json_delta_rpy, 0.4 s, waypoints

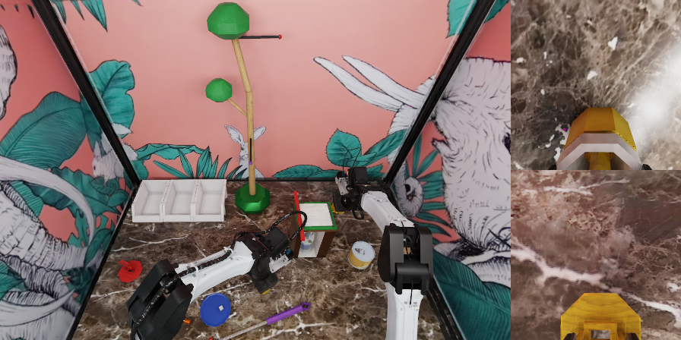R 564 -307 67, 49 6 -87, 13 -99 1, 29. L 271 2 57, 8 -11 -99, -86 -51 -1, 45. Camera -48 15 882, 70 1 -71, 0 -100 -1

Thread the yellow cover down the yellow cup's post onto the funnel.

{"right": {"position": {"x": 0.0, "y": 0.0, "z": 0.2}, "grip": 0.00}, "left": {"position": {"x": -2.0, "y": 2.9, "z": -13.6}, "rotation": {"roll": 0.9, "pitch": 1.1, "yaw": 0.0}, "grip": 0.00}}
